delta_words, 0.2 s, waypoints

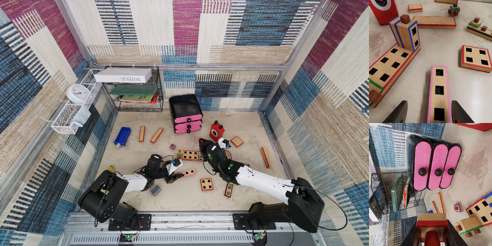R 97 713 441, -31 36 88, 23 93 -30, 31. L -17 857 344, 83 47 30, 34 0 -94, 52. Camera 911, 1 78 63, 100 -1 0

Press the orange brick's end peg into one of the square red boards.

R tipaway 0 close 31 L left 32 up 14 away 9 tipnear 15 ccw 8 tipleft 3 open 1
